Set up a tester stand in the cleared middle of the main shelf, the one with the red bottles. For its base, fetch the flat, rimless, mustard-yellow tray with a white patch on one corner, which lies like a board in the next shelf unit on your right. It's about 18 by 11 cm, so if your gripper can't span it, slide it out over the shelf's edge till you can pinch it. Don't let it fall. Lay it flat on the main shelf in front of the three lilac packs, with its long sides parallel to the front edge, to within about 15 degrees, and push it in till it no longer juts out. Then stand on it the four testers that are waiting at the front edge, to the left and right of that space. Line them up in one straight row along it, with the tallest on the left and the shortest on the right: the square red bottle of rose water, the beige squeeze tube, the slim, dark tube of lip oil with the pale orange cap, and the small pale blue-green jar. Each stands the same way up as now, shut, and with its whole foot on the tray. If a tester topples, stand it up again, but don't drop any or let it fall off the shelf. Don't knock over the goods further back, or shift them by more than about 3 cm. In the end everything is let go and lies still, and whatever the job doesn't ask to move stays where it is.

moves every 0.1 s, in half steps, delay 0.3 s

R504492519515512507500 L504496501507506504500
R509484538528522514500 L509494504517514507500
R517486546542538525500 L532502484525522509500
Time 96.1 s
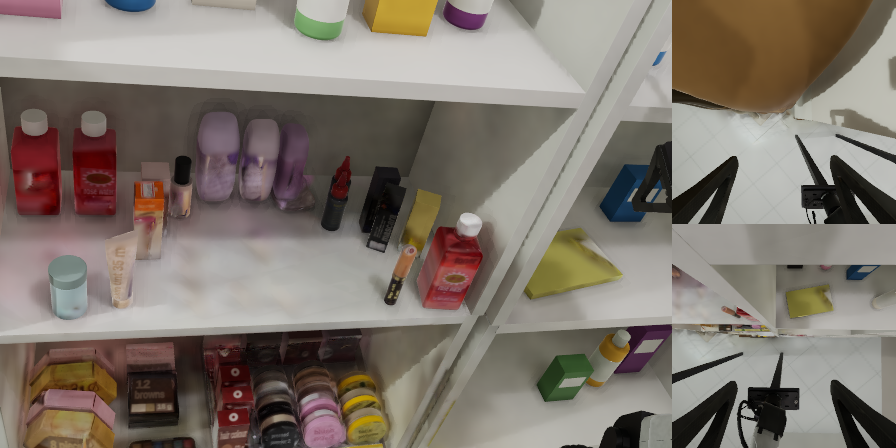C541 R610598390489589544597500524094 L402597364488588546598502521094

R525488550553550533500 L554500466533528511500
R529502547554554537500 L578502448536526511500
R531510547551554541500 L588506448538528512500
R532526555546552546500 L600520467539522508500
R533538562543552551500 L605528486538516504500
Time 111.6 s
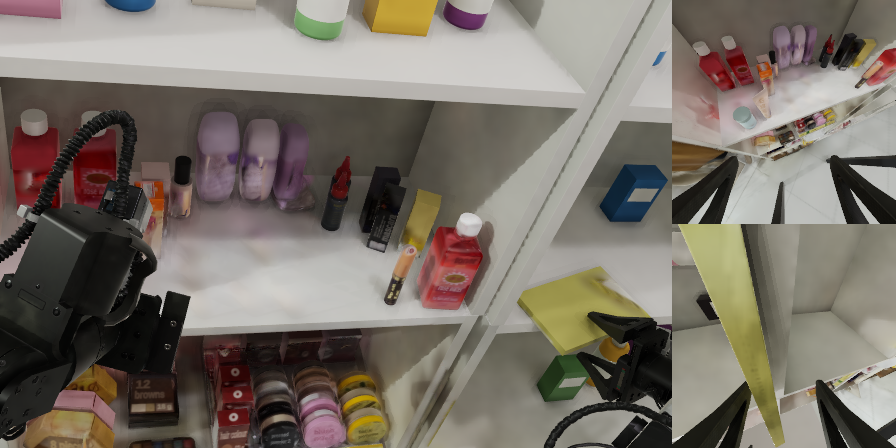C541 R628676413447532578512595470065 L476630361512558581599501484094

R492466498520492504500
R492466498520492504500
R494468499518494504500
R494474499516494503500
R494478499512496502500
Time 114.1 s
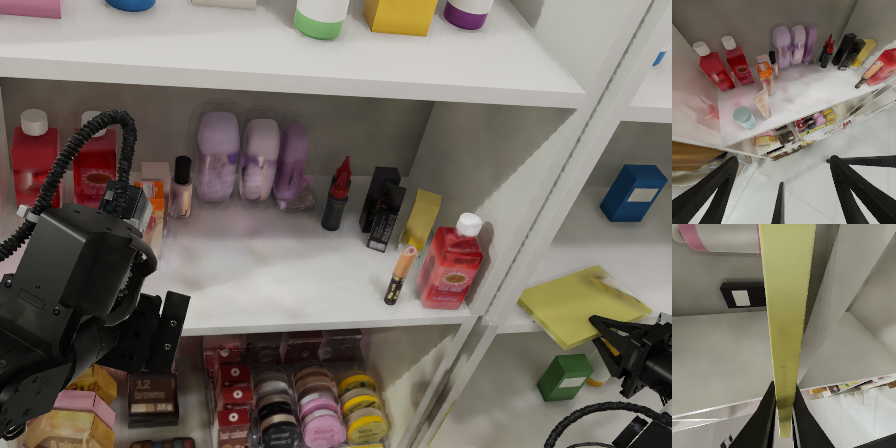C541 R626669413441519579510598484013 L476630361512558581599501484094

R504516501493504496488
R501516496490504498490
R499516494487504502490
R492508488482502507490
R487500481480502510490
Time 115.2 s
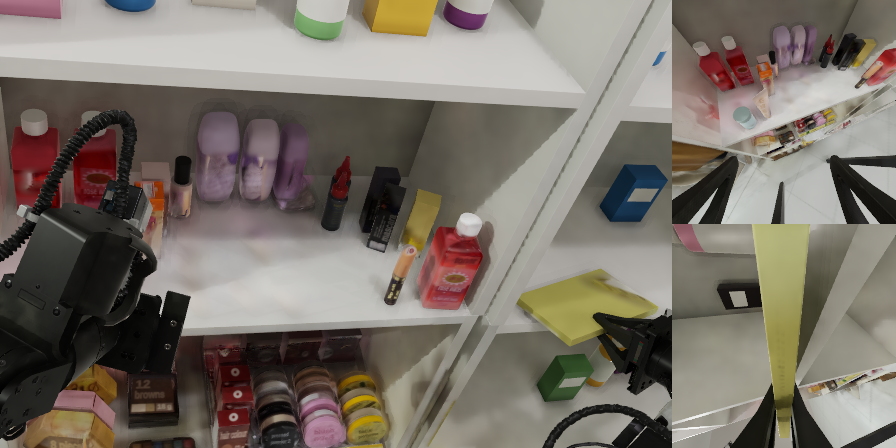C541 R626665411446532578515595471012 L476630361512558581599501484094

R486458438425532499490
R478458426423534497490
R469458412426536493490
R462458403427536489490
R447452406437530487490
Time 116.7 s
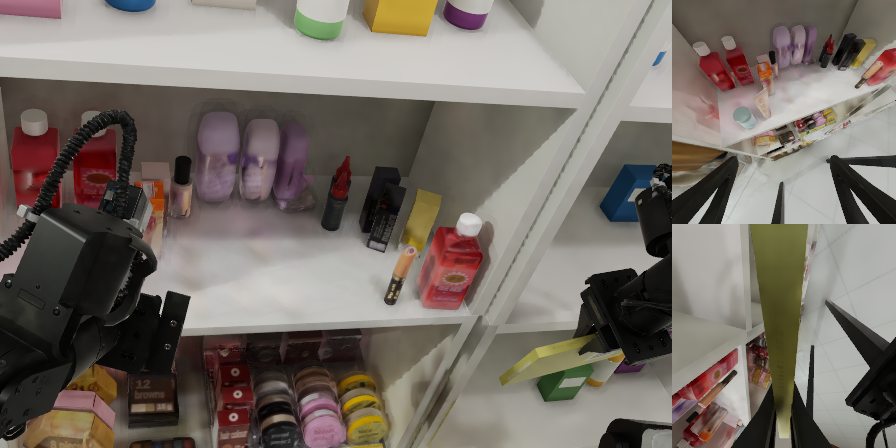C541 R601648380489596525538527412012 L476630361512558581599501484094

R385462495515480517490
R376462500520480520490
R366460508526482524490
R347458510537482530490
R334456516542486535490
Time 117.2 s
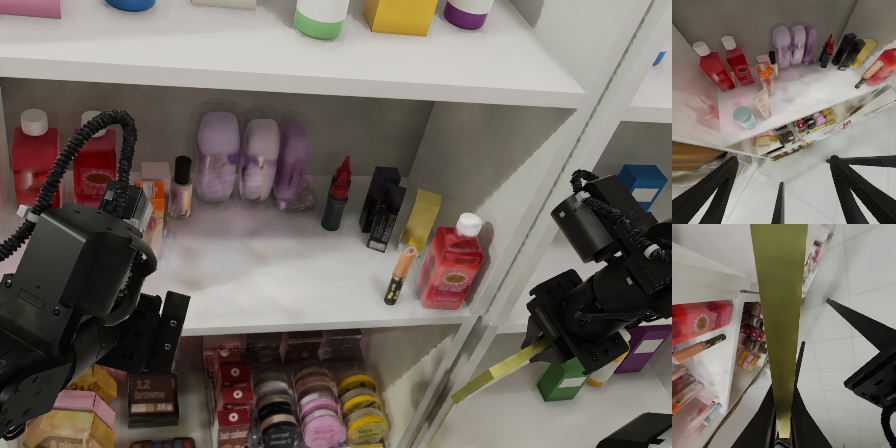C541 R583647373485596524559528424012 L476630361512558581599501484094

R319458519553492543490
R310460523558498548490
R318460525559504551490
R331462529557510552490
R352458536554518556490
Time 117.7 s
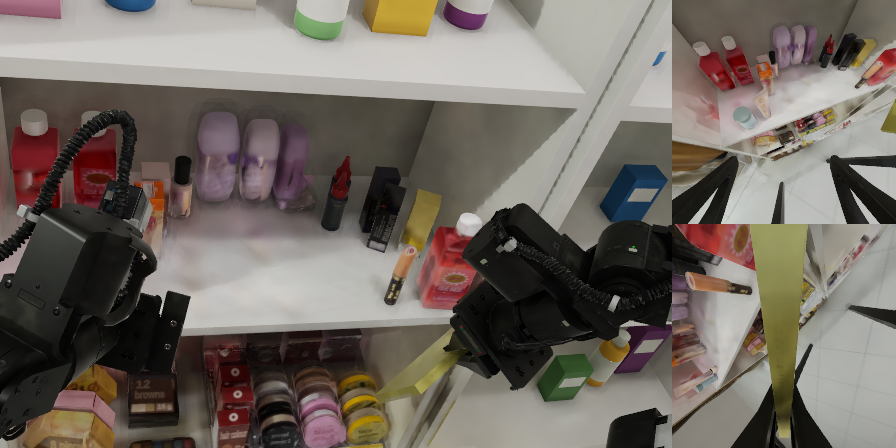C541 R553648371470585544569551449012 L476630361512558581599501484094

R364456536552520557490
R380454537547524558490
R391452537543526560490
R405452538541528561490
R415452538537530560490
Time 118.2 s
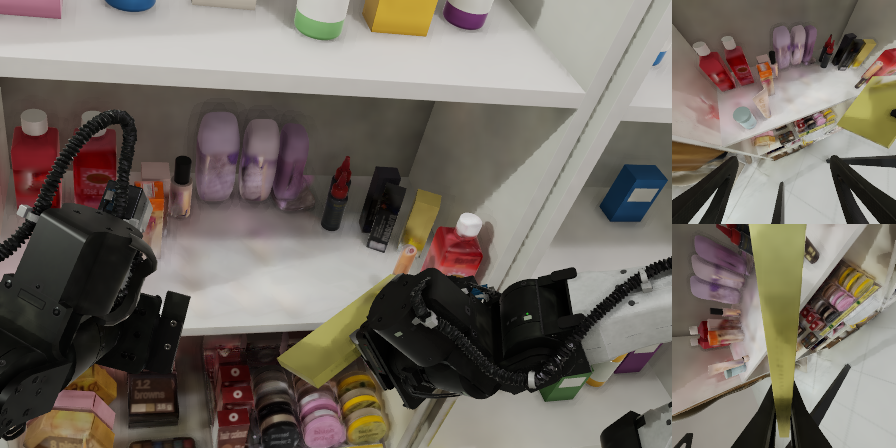C541 R533650375461564566559573465012 L476630361512558581599501484094

R425456536533530562490
R432456535530530563490
R436456534527528567490
R438456533525528568490
R442458533524526566490
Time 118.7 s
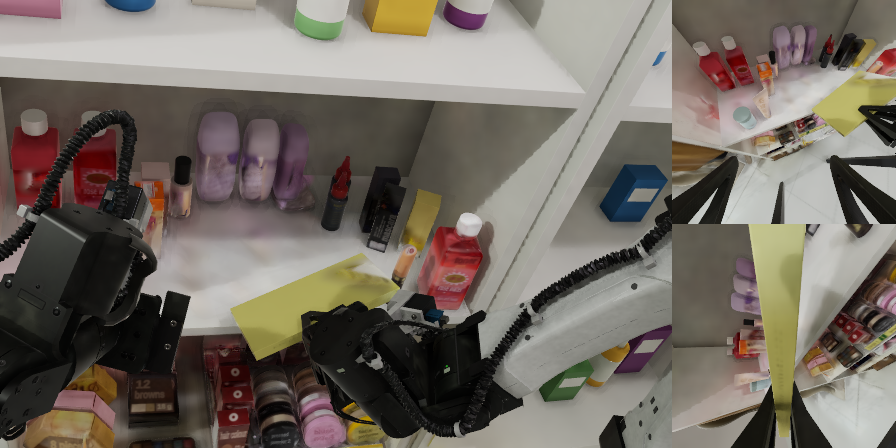C541 R521652382462540584538589475012 L476630361512558581599501484094

R446460536522524566490
R446480534517518558490
R450502535513514547490
R462524529507506526490
R471540523503500507490
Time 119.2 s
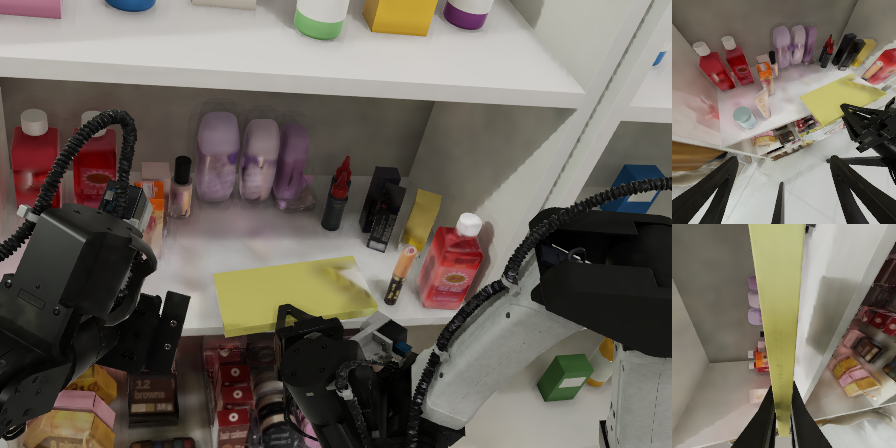C541 R514656387468519593512598484012 L476630361512558581599501484094

R475518513
R472498509500496508490
R468482506502496513490
R469478504501496515490
R471480504502496513490
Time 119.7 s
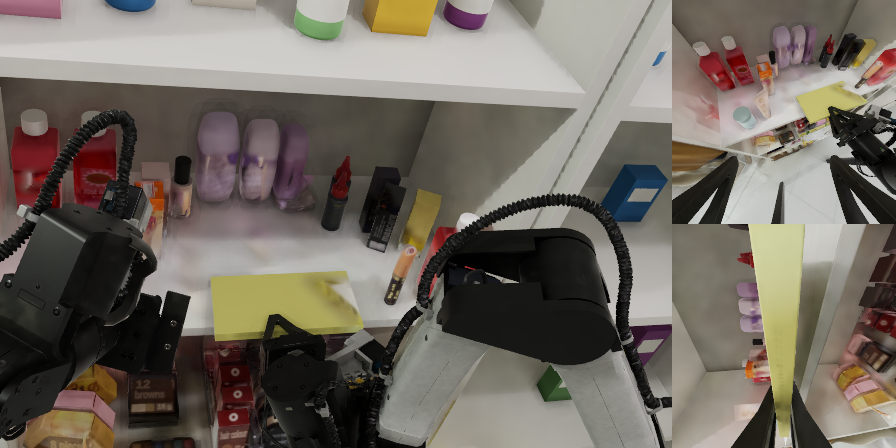C541 R514666391473518595511598485012 L476630361512558581599501484094

R473482505502496513490
R477486504500496510490
R484492501501496506490
R490500500
R494502499
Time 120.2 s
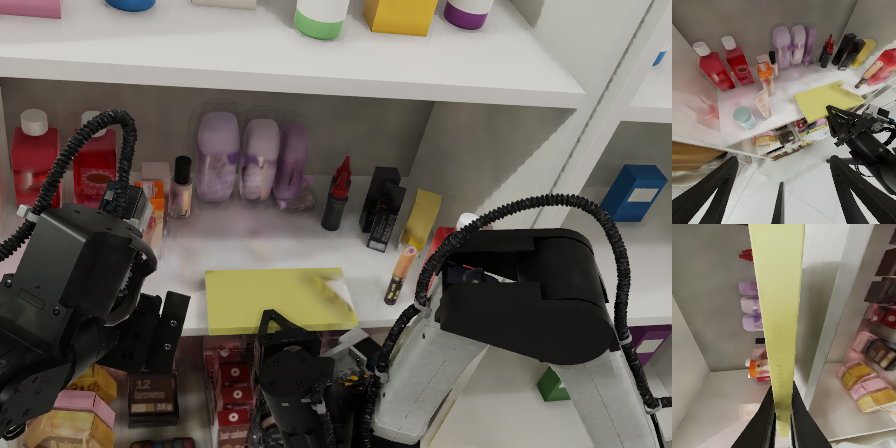C541 R511663391472515595506599486012 L476630361512558581599501484094

R494502499
hold
hold
hold
hold
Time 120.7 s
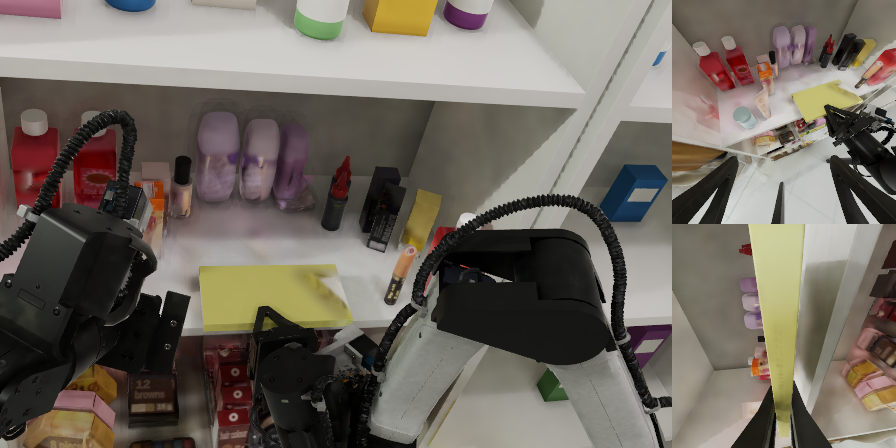C541 R510663391470515594506599486012 L476630361512558581599501484094

hold
R500504502499500504490
R497508504501498506490
R497518505501498506490
R496524507
R499524506500500500490
R499518506498500498490
R500508502
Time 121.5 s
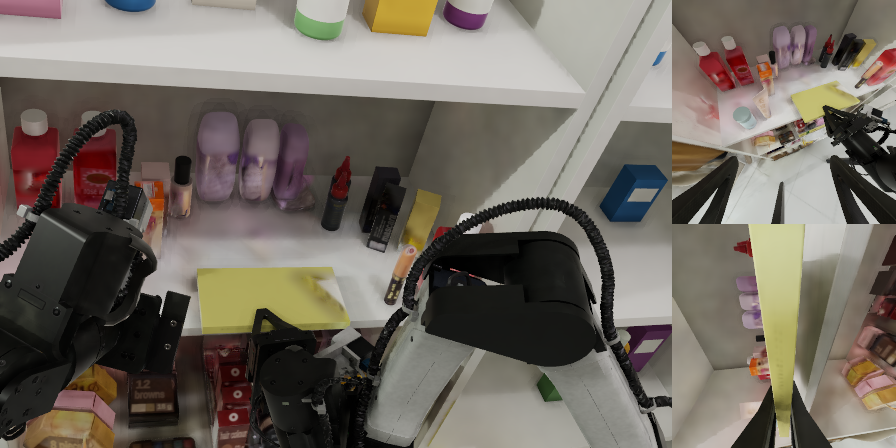C541 R510667392469515594505599486012 L476630361512558581599501484094

R500506502
R502506500500500498540
R502508500500500498540
R504512501498500498540
R506518499498500498540
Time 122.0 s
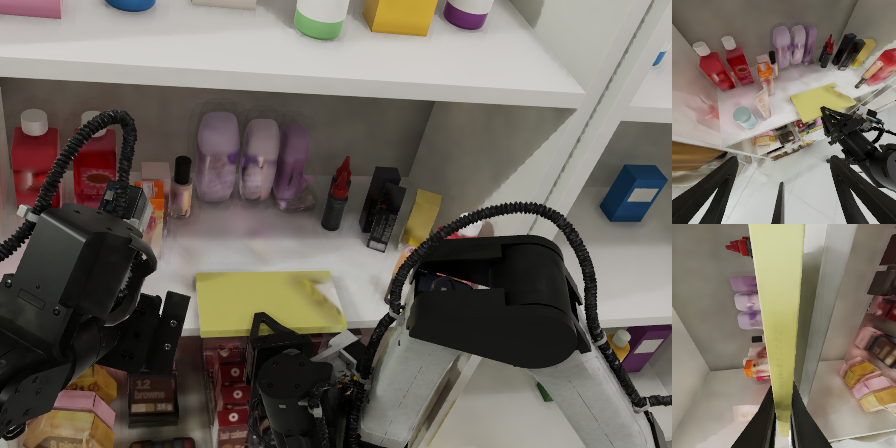C541 R509668393469514594504599486035 L476630361512558581599501484094

R514536503495504497539
R523552507493506496521
R533568511491508494500
R538576512491510494500
R535572509493508495500
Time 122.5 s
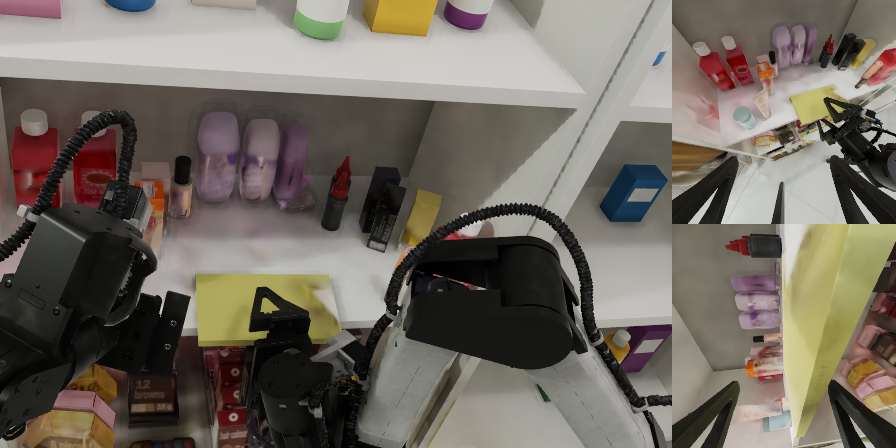C541 R509669393470514594502599486093 L476630361512558581599501484094

R527564507495506497500
R520556502496504497500
R514552501497504495500
R513540498497502495500
R515530497497502493500
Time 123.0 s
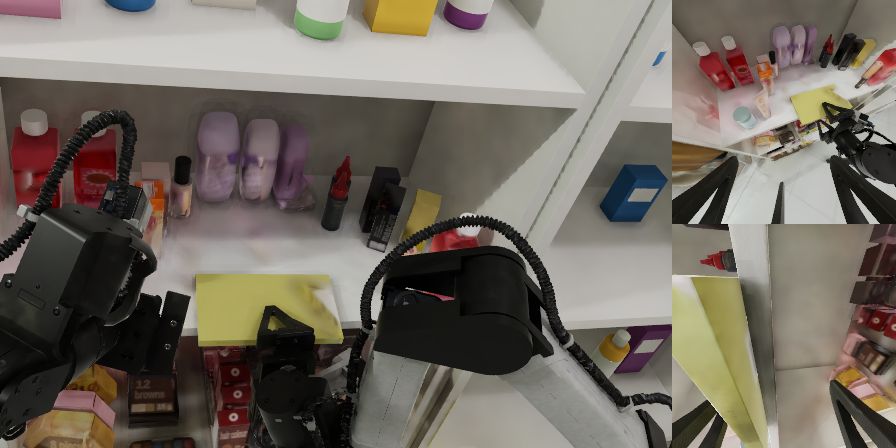C541 R514681395473518595505598483093 L476630361512558581599501484094

R517530495496500491500
R517530495496500491500
R517530495496500489500
R517530495496500489500
R517530495496500489500
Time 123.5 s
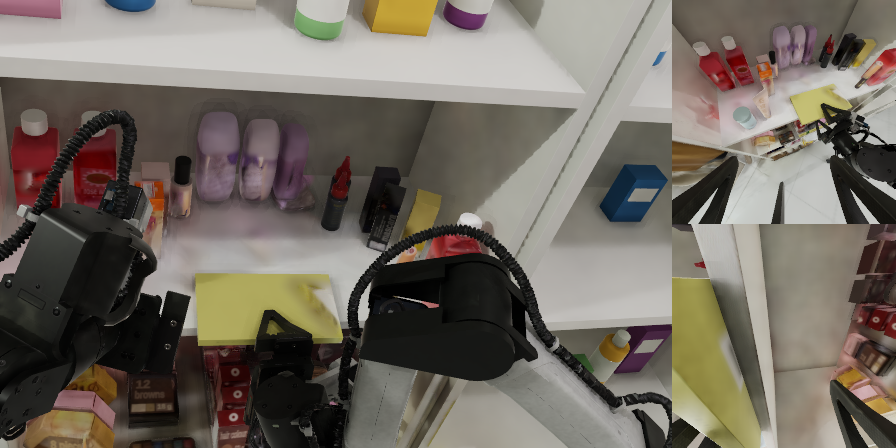C541 R513682395474517595502599483093 L476630361512558581599501484094

R517530495496500489500
R517528495496500489500
R515526497496500489500
R515526497496500487500
R512530513495502483500
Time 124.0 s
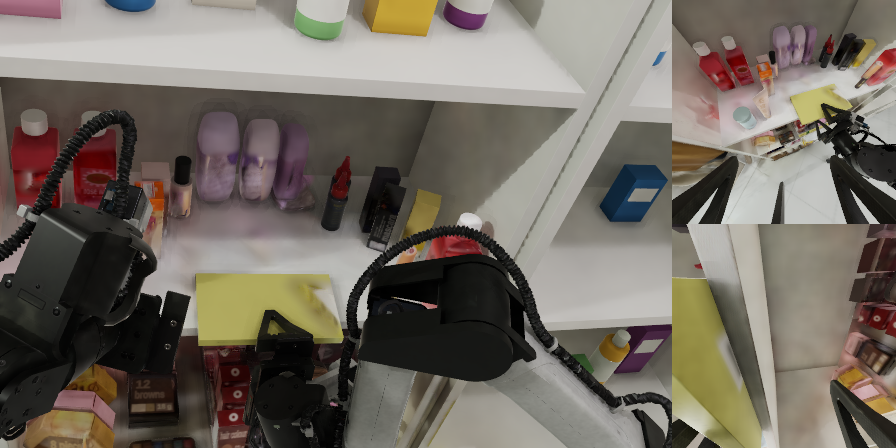C541 R513682395474516595500599483094 L476630361512558581599501484094

R507536528492504478500
R503534547492506478500
R499534565493508476500
R498528561494508480500
R496522550495506485500
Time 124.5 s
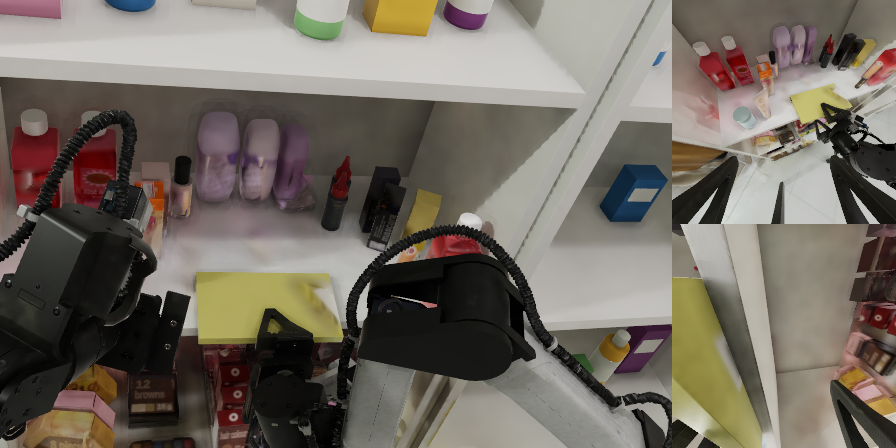C541 R512682398476516596499599483094 L476630361512558581599501484094

R498524528495500485500
R499524514495496485500
R501524506495496483500
R501522504493496482500
R501512504494496480500
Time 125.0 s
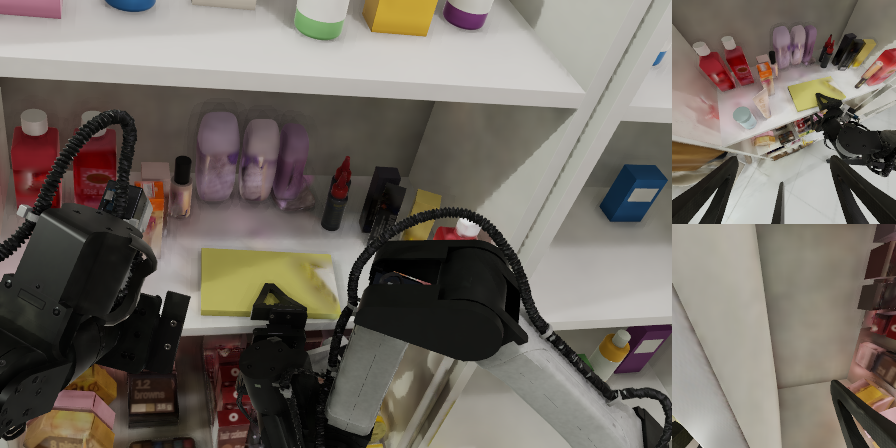C541 R512682407482517597497598483095 L476630361512558581599501484094

R503502505493496476500
R499488504494496480500
R497474504495496485500
R497474504496496489500
R500474502497496493500
R509466485499496494500
R518458471502498492500
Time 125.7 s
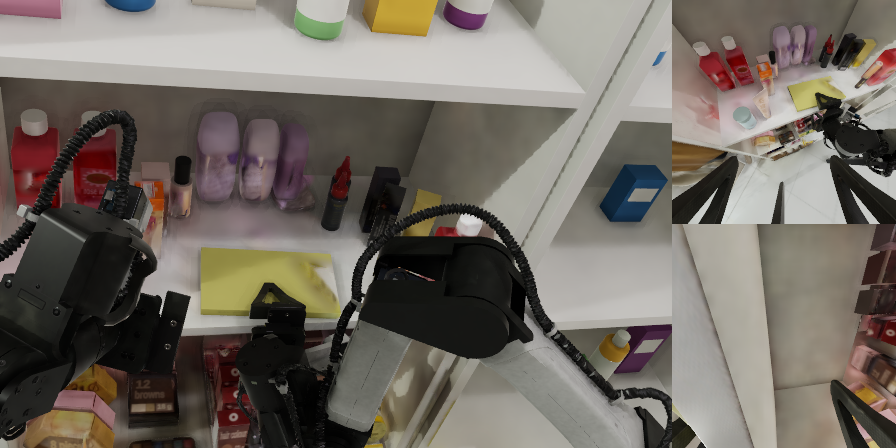C541 R512682407483519597503598481095 L476630361512558581599501484094

R533458439502494478500
R538458414505488466500
R548456414502480437476
R555456429503472413476
R576452464500468386485
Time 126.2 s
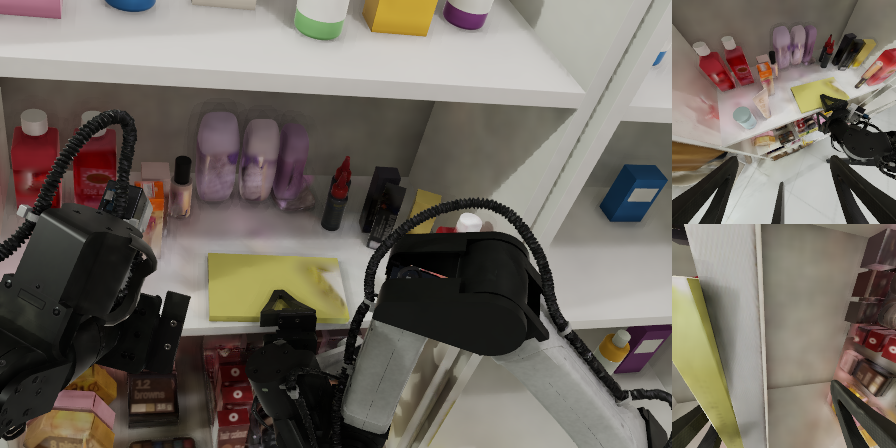C541 R519682400482523596515597480095 L476630361512558581599501484094

R595454484498466367500
R603436504495466364500
R608420520494466368500
R616410531493468380500
R620410532490468388500
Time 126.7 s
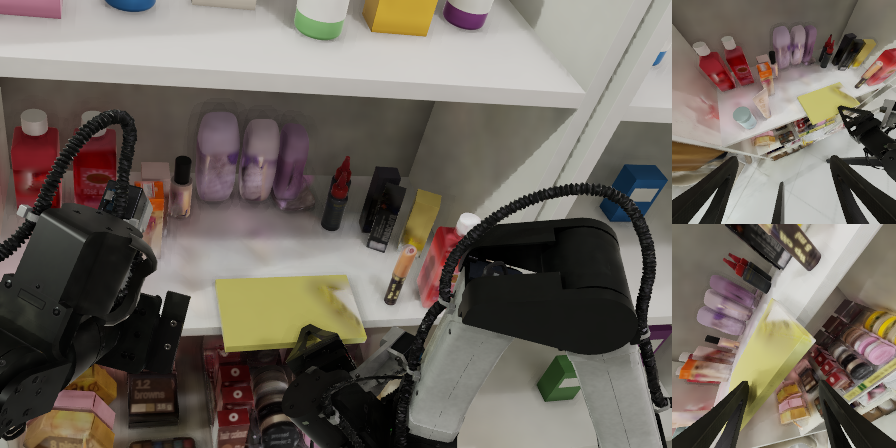C541 R535674391484535592571569486071 L476630361512558581599501484094

R617412527490470398500
R613410525488470408500
R608410522491474425500
R606408521494478438500
R578416518503488466500
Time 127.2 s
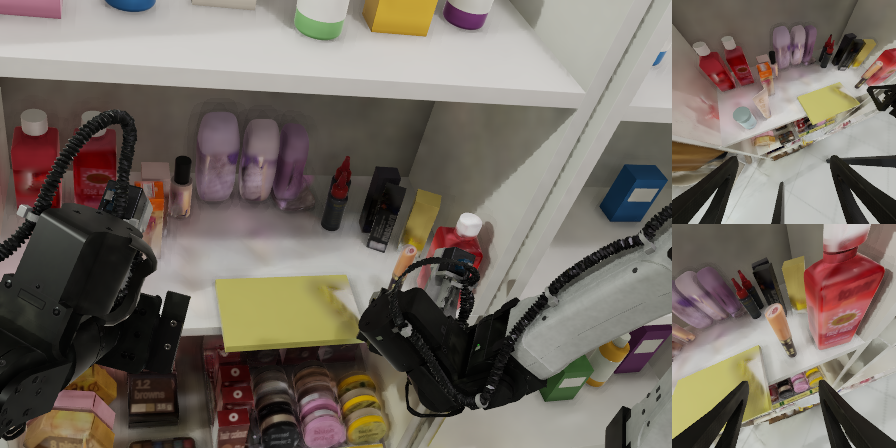C541 R557656399498546589598517494071 L476630361512558581599501484094

R549422518511496488500
R520448510511496498500
R507462505508496502500
R500468502507494504500
R498468502507496505500
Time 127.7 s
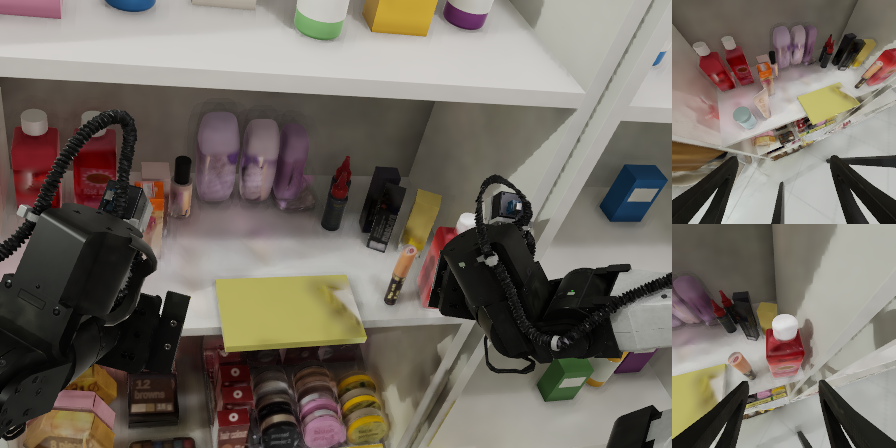C541 R572642404505547588600497496071 L476630361512558581599501484094

R497466504509496506500
R497468504509496506500
R497470504509498508500
R497480504507498505500
R495490503
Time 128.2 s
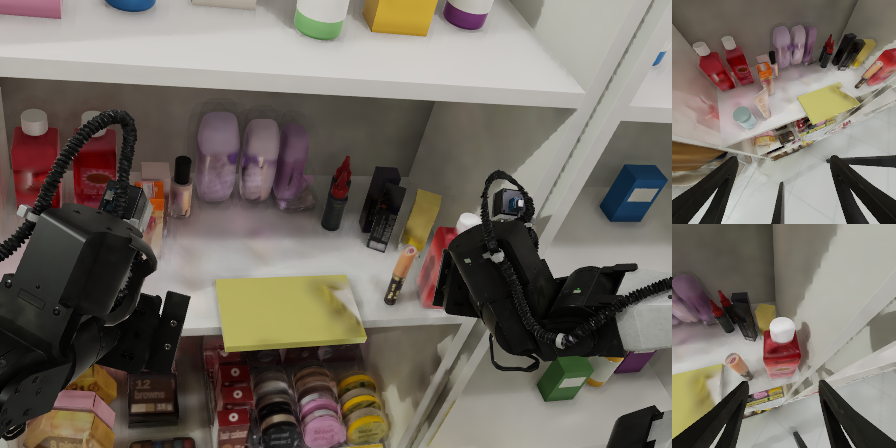C541 R573641404504546589600496498071 L476630361512558581599501484094

R495494503
R497496504
R498496502
hold
hold
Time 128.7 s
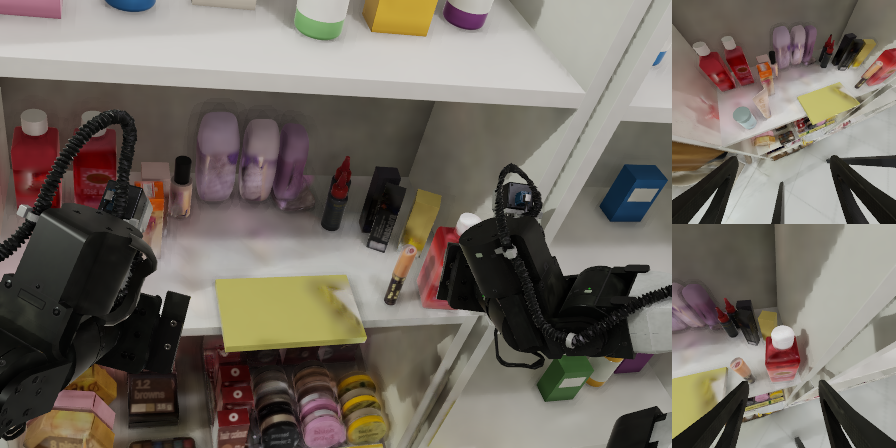C541 R572639404502544590600497499071 L476630361512558581599501484094

hold
hold
hold
hold
L507494518506506511500
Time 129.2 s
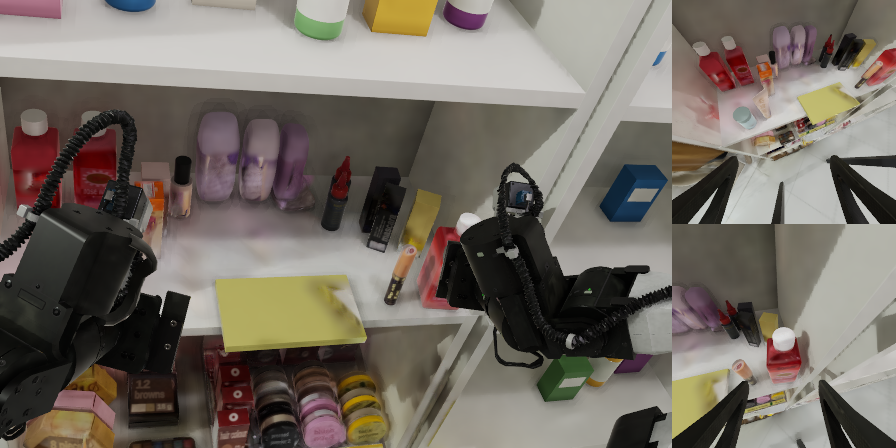C541 R572638404502543590600498499071 L476630361512558581599501484094

L514490533511512525500
L540502555511524547500
L559512573512534564500
L577526583513540576500
L582526588518542581500
L593526588524544582500
L595530586526544583500
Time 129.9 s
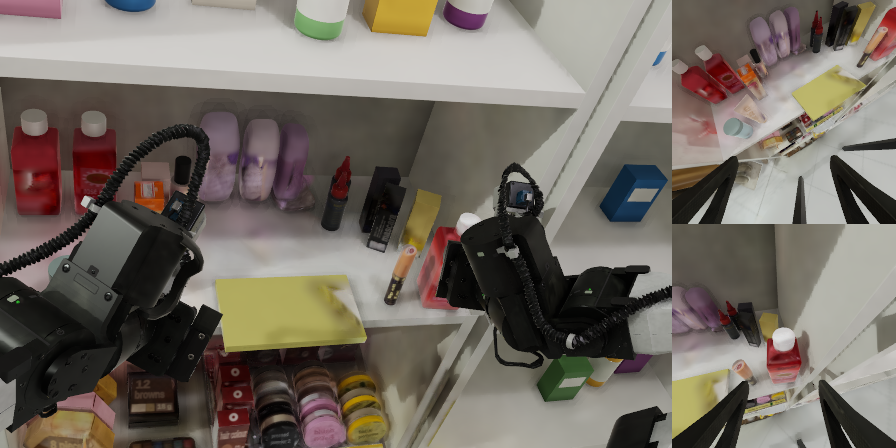C541 R572638404502543590600498499071 L485638368511565575589527464094

L599530585533542582500
L600538581535540582500
L604550572535538578500
L604558564536536575500
L582560557530526555500
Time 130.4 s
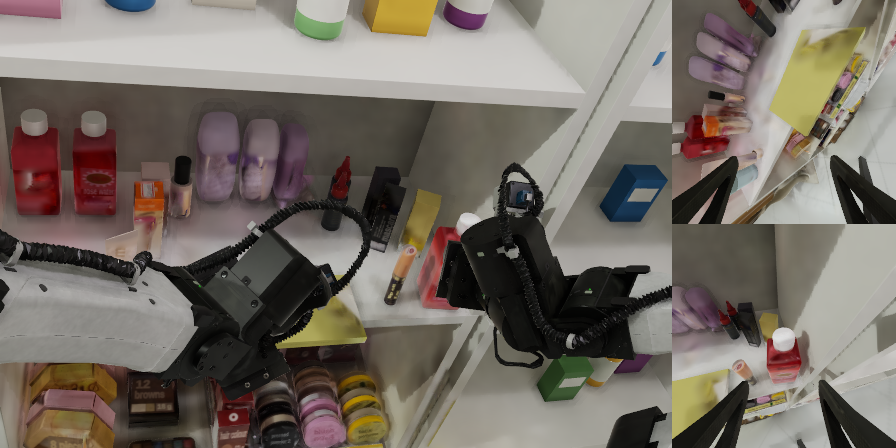C541 R572638404502543590600498499071 L505653380501565576545567441094

L559558553521518537500
L522550551515506517500
L502548551511500508500
L488548538507496504500
L484550527505492503500
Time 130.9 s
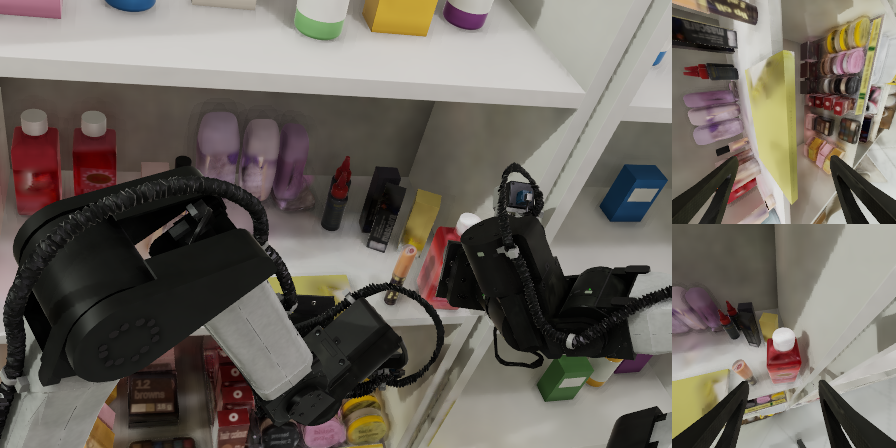C541 R572638404502543590600498499071 L522670387498558581505581442094

L486548509501494504500
L484548499498496508500
L484534499498496508500
L485522501499496506500
L486522499499496506500
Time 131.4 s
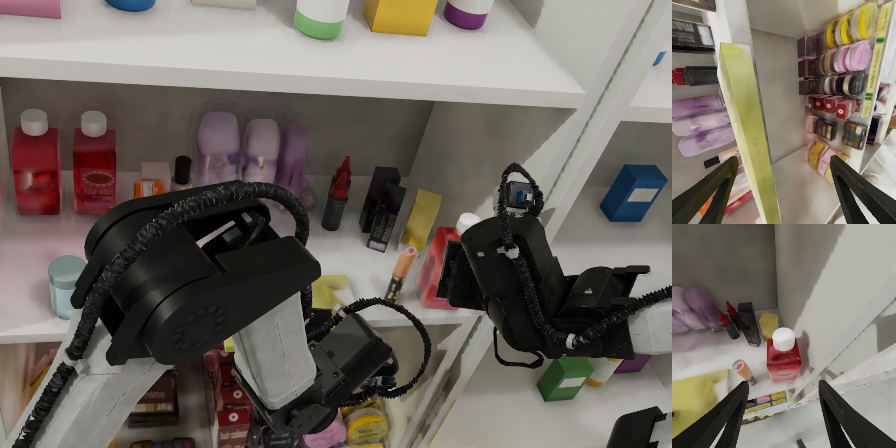C541 R572638404502543590600498499071 L521679391496558582503582442094

L486522499499496506500
L486522499499496506500
L484522499497496505500
L484522497496498507500
L485522493495498507500
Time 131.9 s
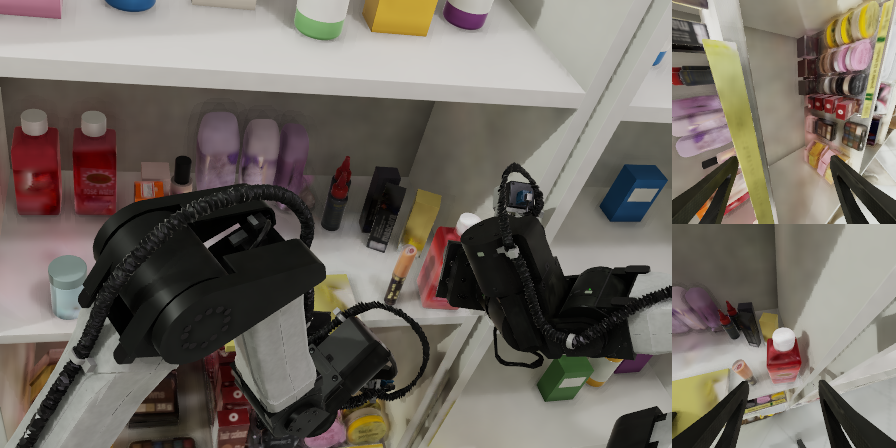C541 R572638404502543590600498499071 L521679391496557582504582444094

L485520493495498507500
L485520491493500507500
L486520489493500507500
L486520489493500507500
L488516508493504505500
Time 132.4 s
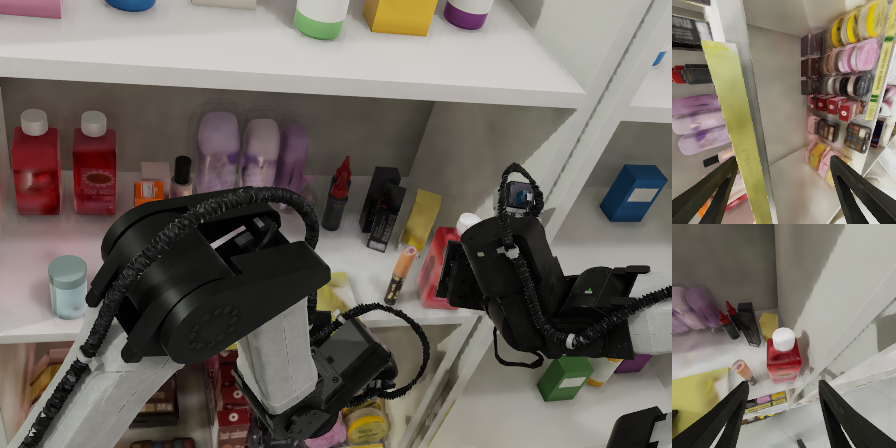C541 R572638404502543590600498499071 L521679392495555583505584445094

L491512527493510503500
L481510545493510503500
L475510556493508503500
L470512547493504503500
L470514537493500505500
L482514517491502502500
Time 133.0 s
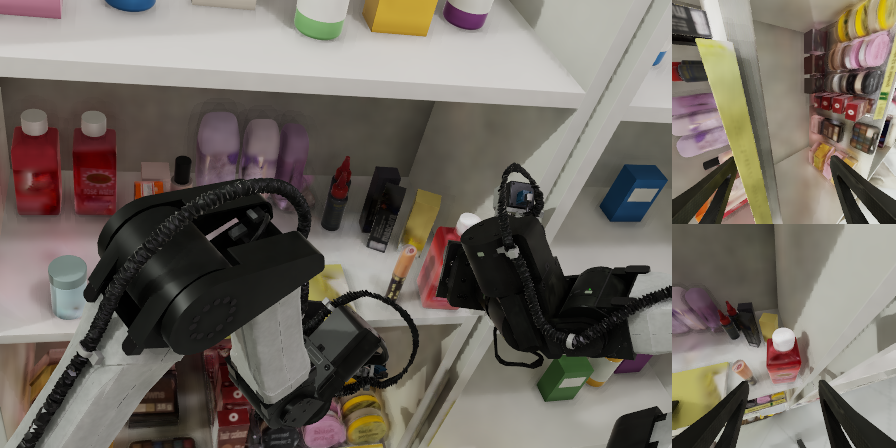C541 R572638404502543590600498499071 L517679399493555583504584445094

L493514505491504502500
L499514496491506502500
L500514492491506502500
L500514492491506502500
L500514492491506502500
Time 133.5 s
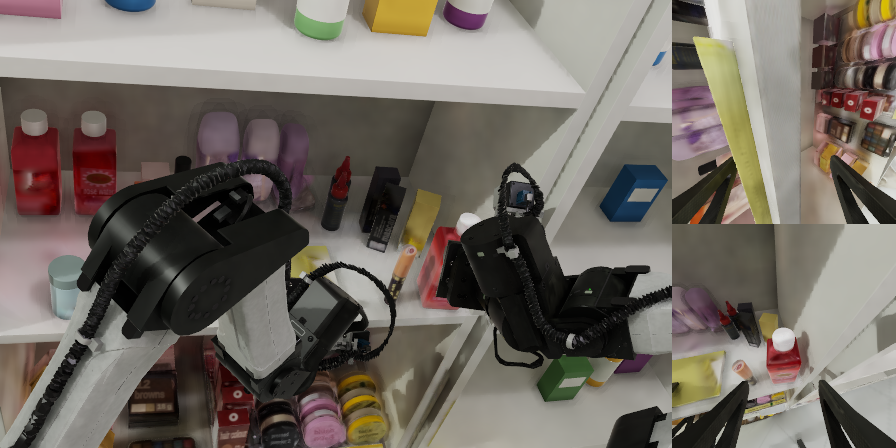C541 R572638404502543590600498499071 L513679404492555583505584446094

L500514492491506502500
L500514492491506502500
L500514492491506502500
L500514492491506502500
L501504494491506502500
L503492496491506502500
L504482499491506502500
L505470503491506502500
L508470502493506503500
L506472499496504501500
L509462485
L514450470
L517436434495504497500
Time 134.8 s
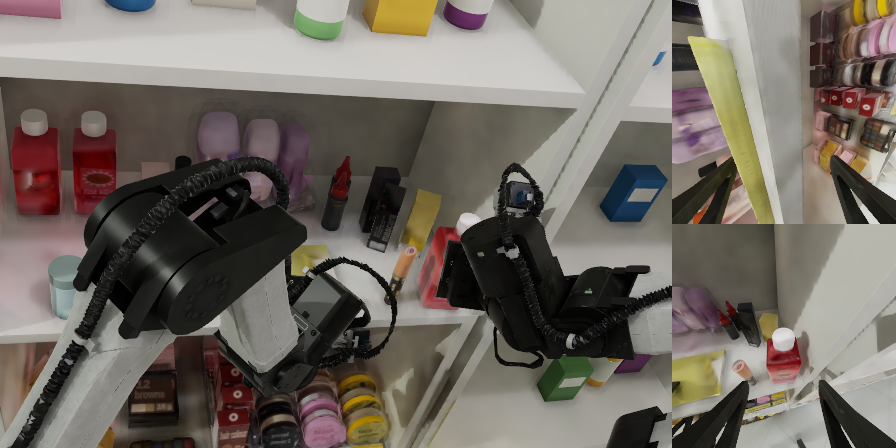C541 R572638404502543590600498499071 L513679404491557582503582443094

L519422404494500491500
L489426402487492461463
L450440414483480431463
R499498514502504500476 L398462429480464418479
R496498528504508501476 L380474437479454412500
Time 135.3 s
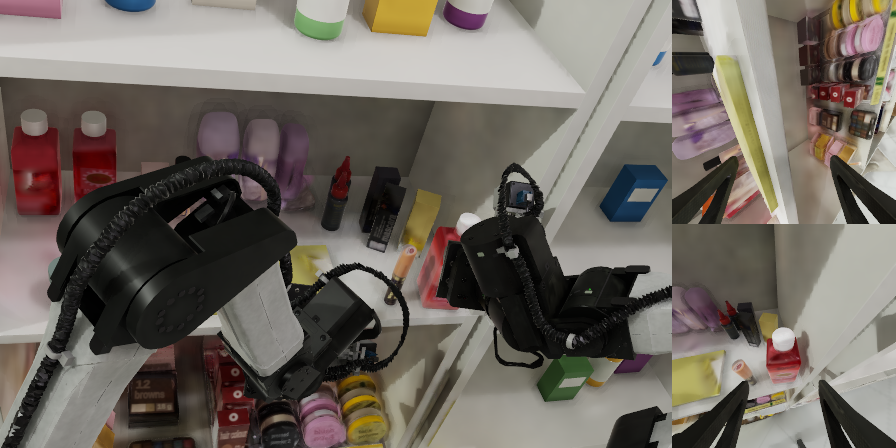C541 R572638404502543590600498499071 L516673392495562578502578438078

R494496550506512499486 L384480438485448413500
R486488569512516502500 L390482437491444414500
R476476581515510509500 L393482442497436414500
R466464587520502514500 L396482449504430411500
R472468578516498513500 L406458481518428408500
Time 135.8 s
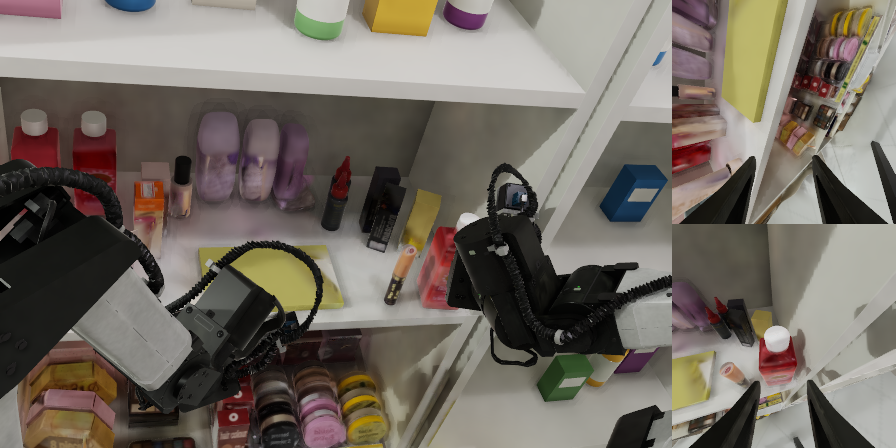C541 R575643408510545589600493493047 L487671378500573569554558439058

R476480567511496508500 L414438509531430406500
R476484546507494505500 L426410544542442414500
R476488530505492505500 L434390564550454422500
R476490520502490502500 L455402560545472450500
R476492518502492502500 L473410556538486471500
